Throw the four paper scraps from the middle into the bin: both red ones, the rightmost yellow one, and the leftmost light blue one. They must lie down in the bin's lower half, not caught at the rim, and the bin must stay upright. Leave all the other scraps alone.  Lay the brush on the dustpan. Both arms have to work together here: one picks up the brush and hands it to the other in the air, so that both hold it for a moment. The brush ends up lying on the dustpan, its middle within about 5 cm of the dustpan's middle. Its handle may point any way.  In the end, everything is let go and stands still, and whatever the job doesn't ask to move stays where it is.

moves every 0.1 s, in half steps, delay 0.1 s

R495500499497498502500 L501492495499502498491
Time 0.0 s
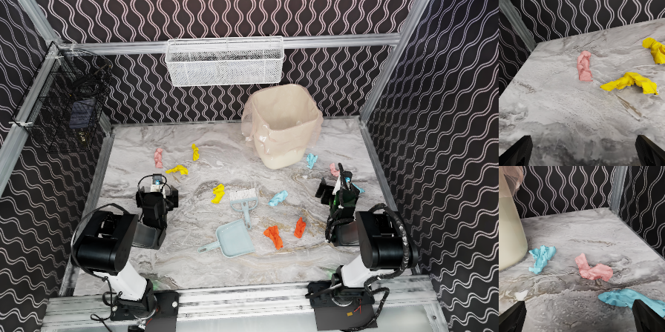C557 R581725379516530594598504482092 L417730375474538589596523518093

R491500496491498505500 L502484487496502498491
R479496489486496511492 L503468470493504492486
R473490486483494518492 L504454456493506488491
R462490476476492522491 L502452442488508484487
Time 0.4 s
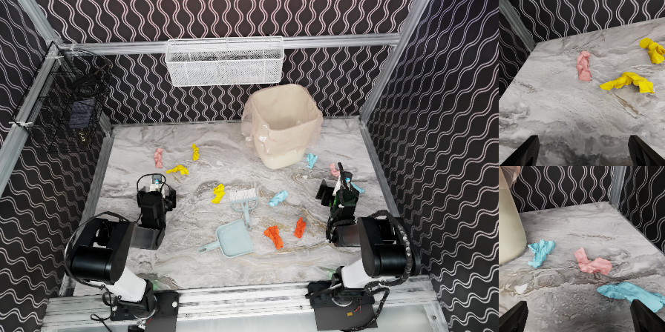C557 R581725377516535592598504481087 L418726373475539589596522517078

R457494468469490526495 L500464434482508483491
R452500452461490528494 L501478429474510481486
R451508439457490529500 L506486426469510479491
R442516432448492529494 L508484425468510478487
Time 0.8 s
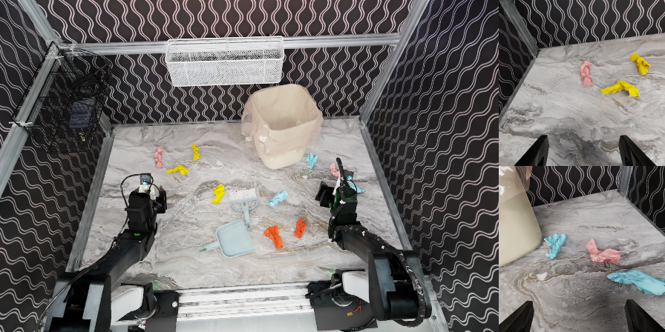C557 R576721372509545589598512484078 L417715364481541589598515514061

R437520431440494529495 L510472428472510477492
R436514422436496525493 L511472433475510478495
R442506409435500523500 L512480439475510478500
R428508394425506520494 L512490451477508481500
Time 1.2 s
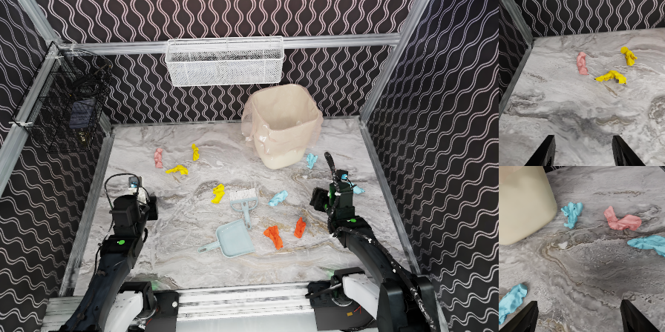C557 R566721363499565576597520484070 L417707355488550586599507509051

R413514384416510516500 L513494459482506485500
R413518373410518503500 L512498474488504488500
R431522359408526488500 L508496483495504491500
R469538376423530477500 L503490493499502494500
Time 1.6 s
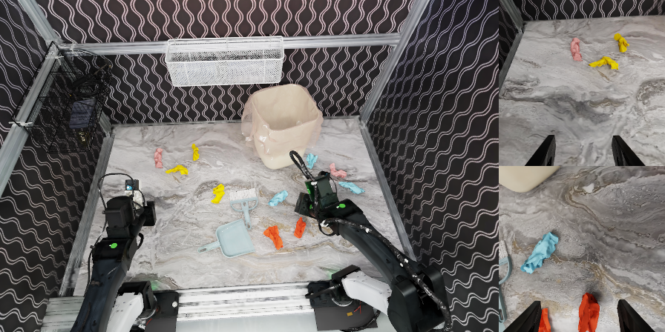C557 R549720350491587548596521480066 L418708349493558581600502506051

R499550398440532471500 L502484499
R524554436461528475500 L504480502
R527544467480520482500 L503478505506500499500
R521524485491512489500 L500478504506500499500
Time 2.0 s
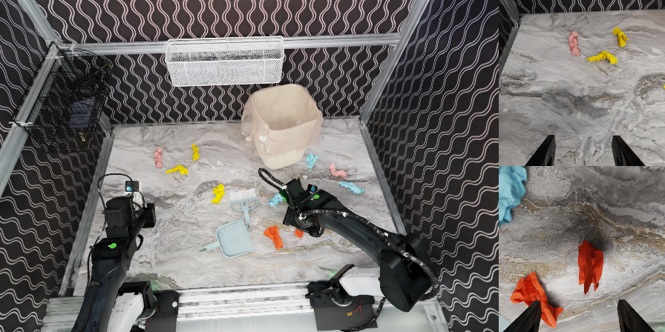C557 R544728338503598521594504467066 L418708348495560580600501506051

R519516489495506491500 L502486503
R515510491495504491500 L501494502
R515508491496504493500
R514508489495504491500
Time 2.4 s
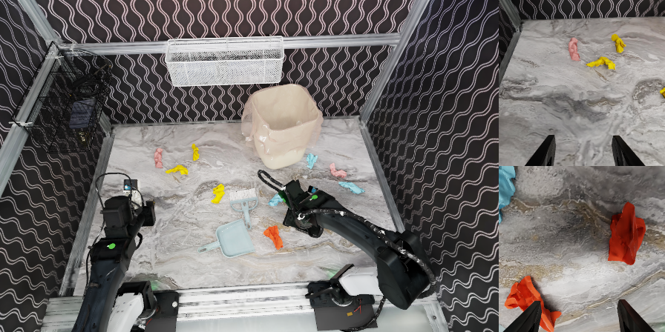C557 R545729337504598521593503465066 L418706349495558581600500506051

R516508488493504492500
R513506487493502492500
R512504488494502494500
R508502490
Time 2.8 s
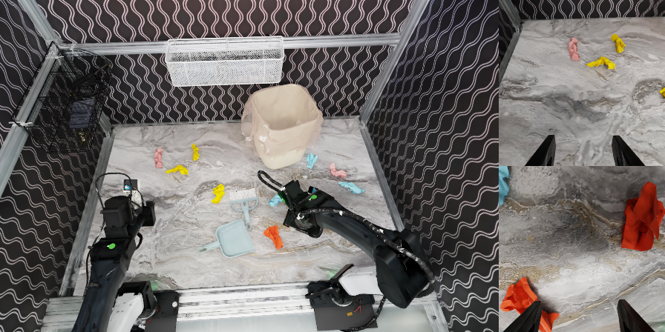C557 R546730337506598519593501463066 L418706349495558581600500506051

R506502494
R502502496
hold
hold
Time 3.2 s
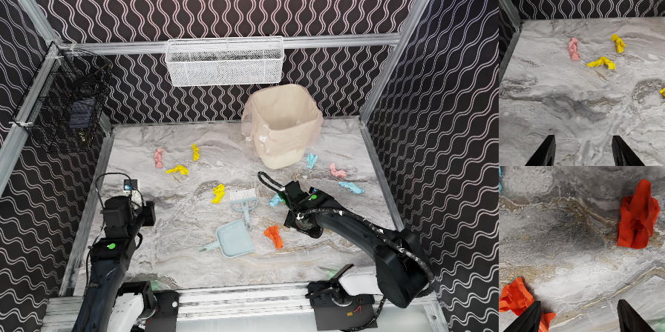C557 R546730336508598519593500463066 L418706349495558581600500506051

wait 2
R517490508500502500500
R533478515500506500500
R569470528501510502500
R592460540504510502500
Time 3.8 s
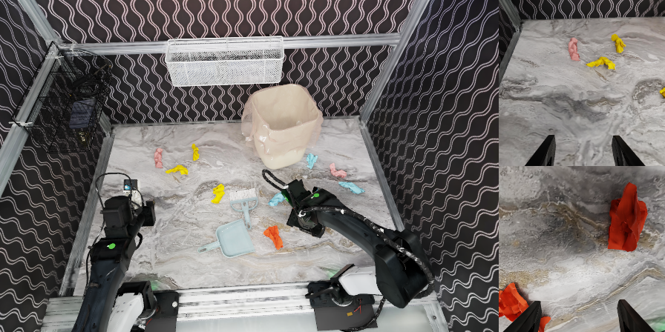C557 R551730337510598516591498459066 L418706349495558581600500506051

R586484546505502504500
R566512544505492504500
R531538540504484507500
R508558533504484507500
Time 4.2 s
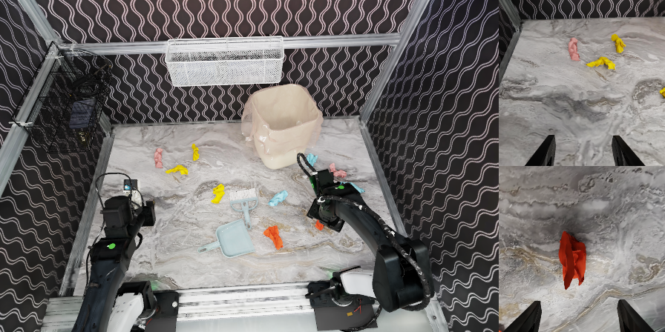C557 R567730342513598515586496450066 L418706349495558581600500506051

R494550529506486506500
R488534533509488506500
R487520536511492507500
R489516532511494507500
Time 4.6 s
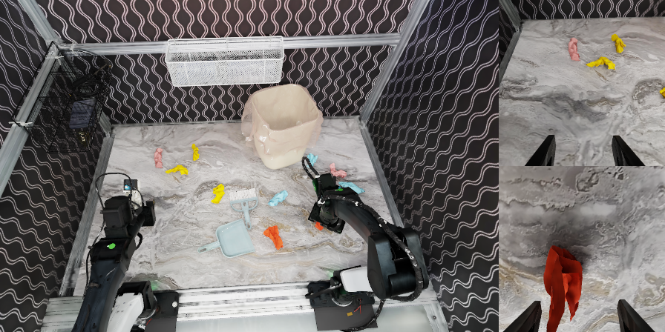C557 R569738343513598513589495454066 L418706349495558581600500506051

R490512522509494506495
R491506520507496508495
R490502518506496506494
R490500515504496507494
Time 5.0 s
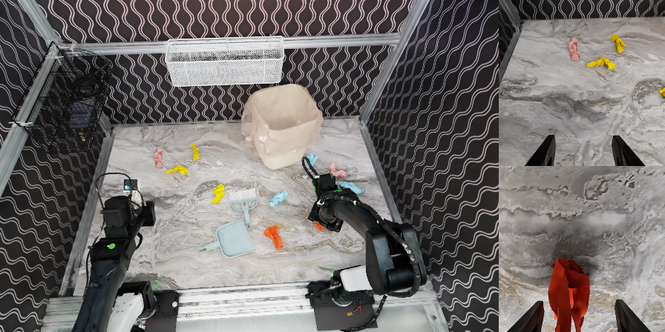C557 R569740345512598515589496455061 L418706349495558581600500506051

R491498512504496507494
R490498511504496507494
R490498511506496506494
R492498510505496504494
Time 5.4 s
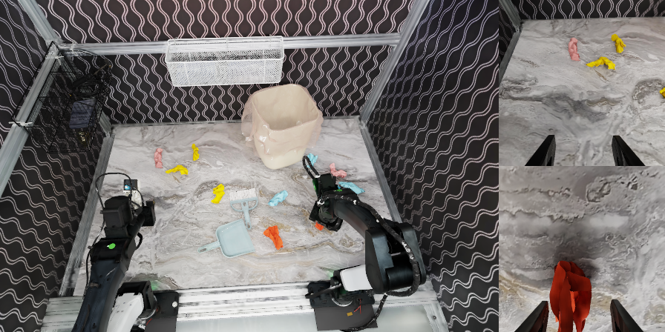C557 R568740345511598516589497455052 L418706349495558581600500506051

R494498506504498502494
R496498505501498502494
R498498501501500502494
R500498500500500500494
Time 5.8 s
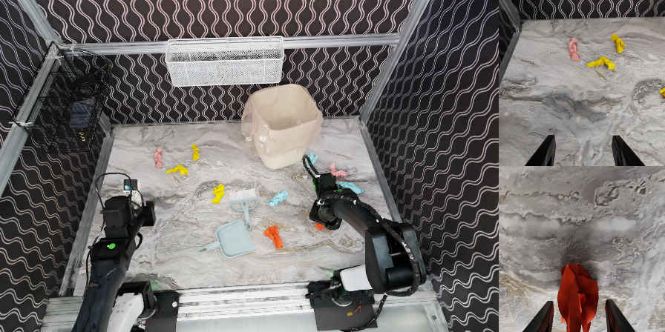C557 R567740346509598517590499456043 L418706349495558581600500506051

R500498500500500500494
R500498500500500500494
R500498500500500500494
R500498500500500500494
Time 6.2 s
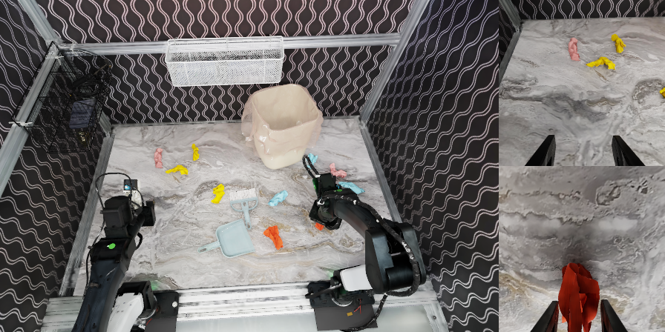C557 R567740346509598517590499456035 L418706349495558581600500506051

R500498500500500500494
R500498500500500500494
R500498500500500500494
R501498502500500500494
